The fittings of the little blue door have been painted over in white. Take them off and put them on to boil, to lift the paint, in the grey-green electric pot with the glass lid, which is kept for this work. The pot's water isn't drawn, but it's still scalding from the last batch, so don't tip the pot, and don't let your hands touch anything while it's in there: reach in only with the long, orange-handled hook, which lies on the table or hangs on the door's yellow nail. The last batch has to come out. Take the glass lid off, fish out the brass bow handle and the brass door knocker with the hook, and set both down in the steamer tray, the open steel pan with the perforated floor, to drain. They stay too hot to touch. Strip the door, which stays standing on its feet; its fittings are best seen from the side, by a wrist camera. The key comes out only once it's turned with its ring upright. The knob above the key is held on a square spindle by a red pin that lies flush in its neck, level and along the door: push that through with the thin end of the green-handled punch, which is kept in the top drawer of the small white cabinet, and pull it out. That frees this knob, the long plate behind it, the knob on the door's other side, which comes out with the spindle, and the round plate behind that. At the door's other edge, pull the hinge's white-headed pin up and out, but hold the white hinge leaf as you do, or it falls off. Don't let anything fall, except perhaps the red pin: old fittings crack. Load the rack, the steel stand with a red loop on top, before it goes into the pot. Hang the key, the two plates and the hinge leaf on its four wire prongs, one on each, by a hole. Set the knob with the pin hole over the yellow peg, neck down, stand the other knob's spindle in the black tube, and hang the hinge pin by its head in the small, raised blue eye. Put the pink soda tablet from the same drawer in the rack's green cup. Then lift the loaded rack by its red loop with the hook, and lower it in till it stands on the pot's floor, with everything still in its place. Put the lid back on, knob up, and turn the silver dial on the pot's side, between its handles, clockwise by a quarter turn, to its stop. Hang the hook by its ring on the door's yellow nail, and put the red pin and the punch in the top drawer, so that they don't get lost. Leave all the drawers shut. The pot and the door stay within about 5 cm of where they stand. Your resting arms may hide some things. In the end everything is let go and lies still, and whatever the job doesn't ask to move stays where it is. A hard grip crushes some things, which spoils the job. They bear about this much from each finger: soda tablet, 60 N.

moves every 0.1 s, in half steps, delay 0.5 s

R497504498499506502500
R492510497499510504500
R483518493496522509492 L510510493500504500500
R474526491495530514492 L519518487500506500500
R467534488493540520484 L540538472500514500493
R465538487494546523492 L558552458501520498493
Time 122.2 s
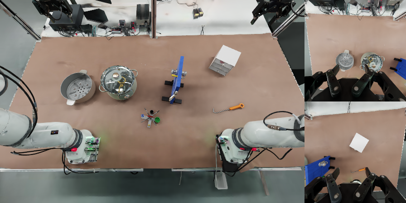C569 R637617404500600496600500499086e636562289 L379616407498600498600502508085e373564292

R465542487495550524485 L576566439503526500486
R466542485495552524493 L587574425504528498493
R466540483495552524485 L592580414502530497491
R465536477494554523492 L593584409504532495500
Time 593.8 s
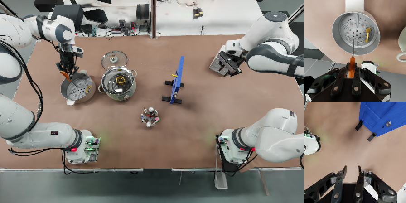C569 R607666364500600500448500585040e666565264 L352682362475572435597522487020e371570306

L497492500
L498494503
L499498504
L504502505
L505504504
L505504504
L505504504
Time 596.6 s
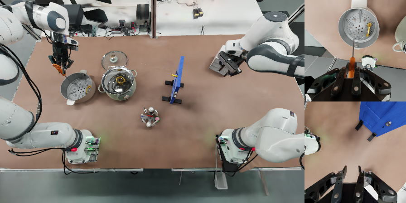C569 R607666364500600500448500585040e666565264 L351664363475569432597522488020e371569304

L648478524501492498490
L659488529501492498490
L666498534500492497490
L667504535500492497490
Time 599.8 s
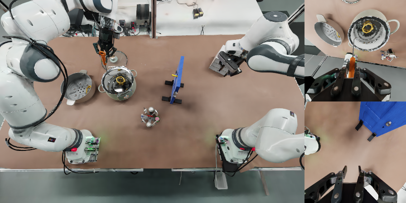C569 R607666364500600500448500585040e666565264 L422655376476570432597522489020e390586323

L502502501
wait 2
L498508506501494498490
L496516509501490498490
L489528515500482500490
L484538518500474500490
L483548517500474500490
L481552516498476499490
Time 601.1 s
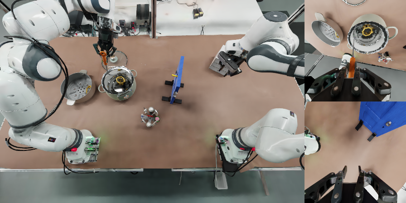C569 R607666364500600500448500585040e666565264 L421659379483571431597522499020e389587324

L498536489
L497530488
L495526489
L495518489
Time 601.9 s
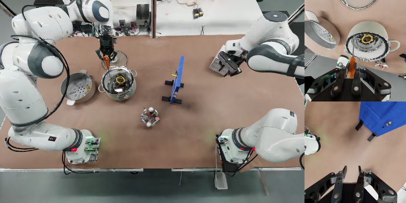C569 R607666364500600500448500585040e666565264 L420673381490570430597522508020e388590328

L493518490
L491516491
L491518491
L491518491
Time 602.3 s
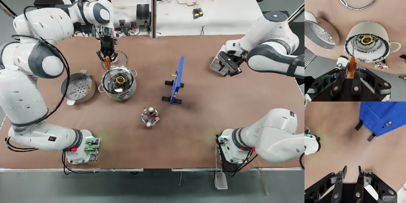C569 R607666364500600500448500585040e666565264 L420675381490570430597522508020e388591328

L491516491
L491510491
L491506491
L491504491
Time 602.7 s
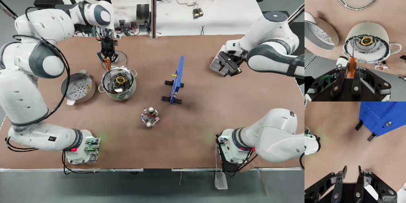C569 R607666364500600500448500585040e666565264 L420677381490570430597522508020e388591328

L491502491
L491502491
L491502491
L491502491
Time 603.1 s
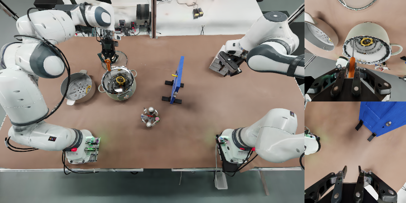C569 R607666364500600500448500585040e666565264 L420679381490570429597522508020e388592328

L491502491
L491502491
L493500493
L495496494
L498494496
L498492496
L498492496
L498494496
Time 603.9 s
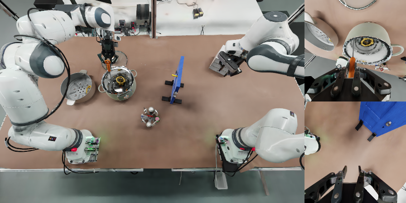C569 R607666364500600500448500585040e666565264 L420680381490570429597522508020e388592328

L498496496
L498496496
L500496497
hold
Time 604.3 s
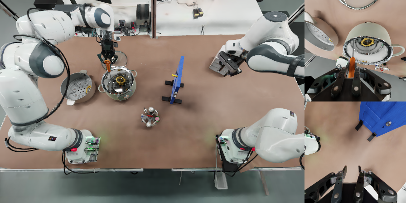C569 R607666364500600500448500585040e666565264 L419680380490570429597522509020e387591328

hold
hold
hold
hold
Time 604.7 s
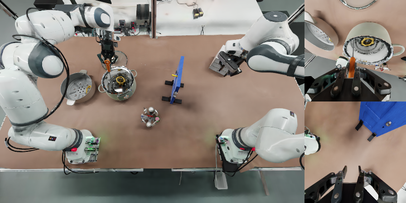C569 R607666364500600500448500585040e666565264 L419680380490570429597522509020e387591328

L506500502
L513500502
L520500502
L525500503
L528502506
L531502508
L535502510
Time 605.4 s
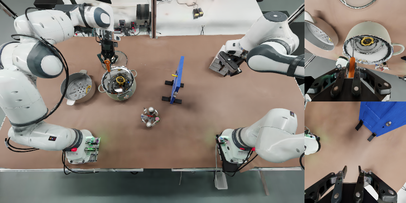C569 R607666364500600500448500585040e666565264 L420679380490570429597522508020e387590328

L536502511
L535502513
L529500514500496500490
L518494513499496494490
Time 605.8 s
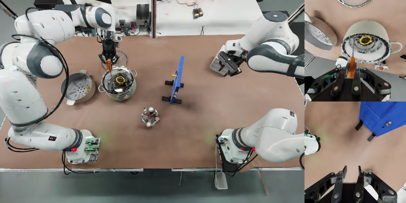C569 R607666364500600500448500585040e666565264 L422679379490570430598521507020e388590328

L509490511500496490490
L502484511498496486490
L496478509498496482490
L491472506500498480490
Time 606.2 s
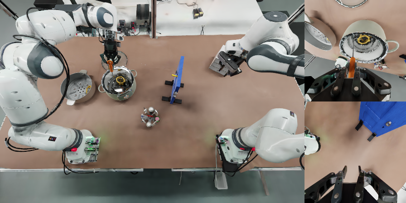C569 R607666364500600500448500585040e666565264 L425678379490571430598521506020e388590327

L490470503500498480490
L495470496501498481490
L501472496500500483490
L509472494501500486490
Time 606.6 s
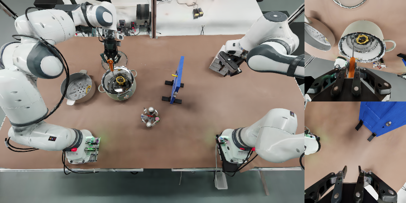C569 R607666364500600500448500585040e666565264 L426677380493571430598517507020e388590327

L514472495499500487490
L520472497498500489490
L521472498499500492490
L524474498497500493490
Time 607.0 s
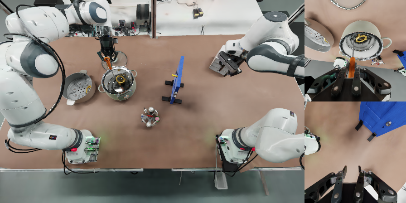C569 R607666364500600500448500585040e666565264 L423674381499572431599509508020e385588326

L527472500497500493490
L529472501496498495490
L530472502
L532468503
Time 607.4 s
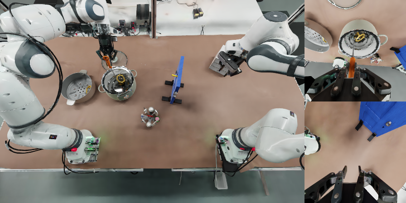C569 R607666364500600500448500585040e666565264 L424670381503573431600504508020e384586325

L532464503
L532450503
L531436505
L528422506
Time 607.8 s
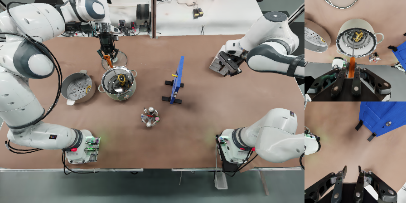C569 R607666364500600500448500585040e666565264 L427668380504573432600502507020e384585324

L523412506
L518408506
L515406506
L514406505
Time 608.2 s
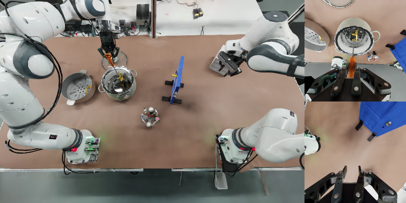C569 R607666364500600500448500585040e666565264 L430664380505573432600501507020e384585324

L511408505
L511418505
L513430507
L515456506
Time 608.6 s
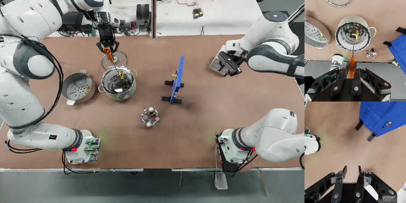C569 R607666364500600500448500585040e666565264 L432652380505573432600501507020e385585324

L515480506
L515496506494498501490
L514500505493498500490
L514498505494498501490
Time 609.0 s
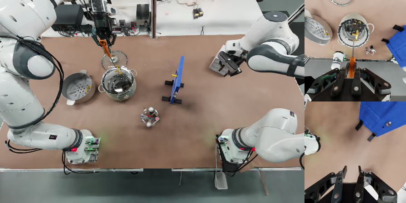C569 R607666364500600500448500585040e666565264 L432639380505573432600501508020e385585324

L512496504494498501490
L512494504
L512494501
L512494501
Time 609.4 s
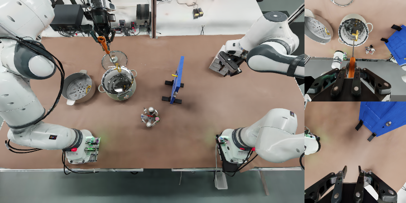C569 R607666364500600500448500585040e666565264 L432635381505574432600501508020e386586324

L512494501
L512494501
L510494503494498501490
L510494503494498501490
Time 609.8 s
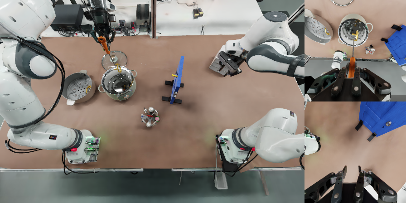C569 R607666364500600500448500585040e666565264 L432636381505573432600501507020e386587325

L510494503
L510494503
L510494503
L511496505
L510496507
L506494509
L503490507
L499488504
L499488504
L499488504
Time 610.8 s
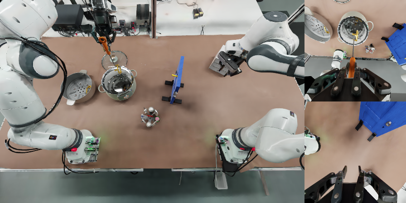C569 R607666364500600500448500585040e666565264 L433636380504571430600501508020e386588326

L499488504
L499490504
L499490504
L500492503
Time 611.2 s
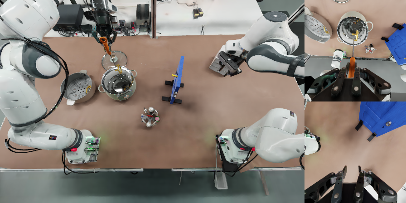C569 R607666364500600500448500585040e666565264 L434636381504571430600501508020e387589327

L500492503
L484492501
L470494498
L440496491
L413496484
L419496483
L409496479506502499490
L404498475507504500490
L418502477509504501490
L409504476509504501490
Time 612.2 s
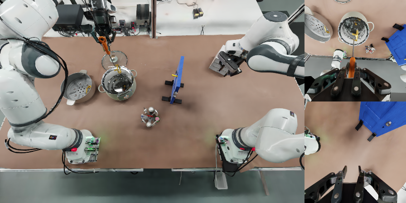C569 R607666364500600500448500585040e666565264 L431637381505570429600502509020e386589327

L399506476510506503490
L409506479510506503490
L403508477510506503490
L397508475510506503490
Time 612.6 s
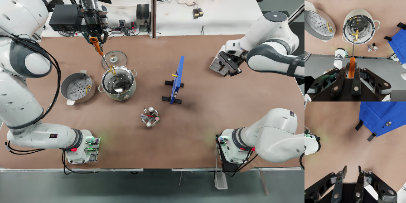C569 R607666364500600500448500585040e666565264 L420636379507569428599501510020e381584323

L410508477510506503490
L404506475509506504490
L396506474509506504490
L410506477509508504490
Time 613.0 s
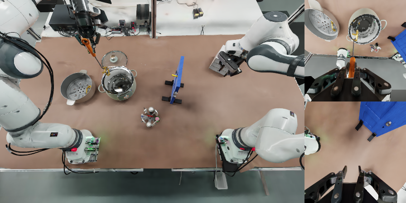C569 R607666364500600500448500585040e666565264 L410637377508569428599500511020e377580319

L404506475509508501490
L398506473509508501490
L409504476510508503490
L403504474509506504490
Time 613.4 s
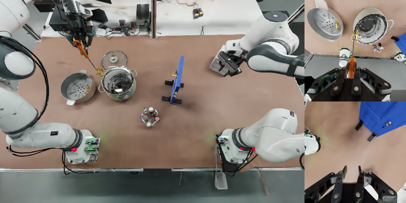C569 R607666364500600500448500585040e666565264 L399638375508569428599500511020e374577315

L397504472509508504490
L410504474509508504490
L404504472508508503490
L397504472508508503490
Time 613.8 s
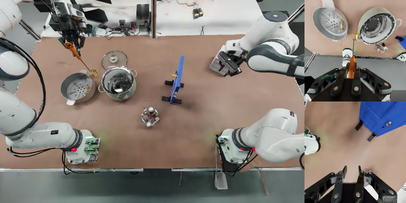C569 R607666364500600500448500585040e666565264 L389639373508569428599500511020e372574313

L410502474508508503490
L404502472508508503490
L398502471508508503490
L413502474509510504490
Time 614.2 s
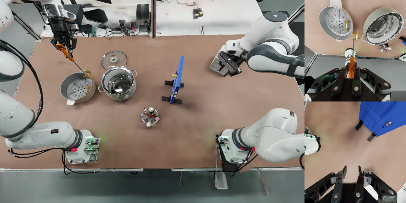C569 R607666364500600500448500585040e666565264 L378640371508569428599500512020e369573310

L413506474508508503490
L413510474508510503490
L417524475506510505490
L423536474506510505490
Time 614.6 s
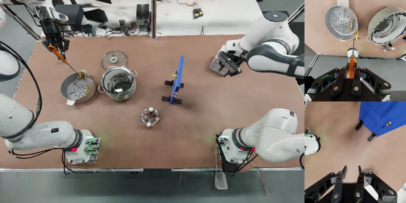C569 R607666364500600500448500585040e666565264 L367641369509569428599500512020e367572308

L440550477506510505490
L454562479505510504490
L465568480505510504490
L468570482505510504490
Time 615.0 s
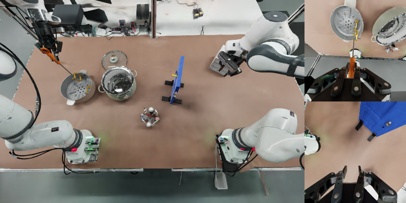C569 R607666364500600500448500585040e666565264 L357642367509570429599500512020e365571307

L469572485505510504490
L469572488505510504490
L469570488505510504490
L468568489505510504490
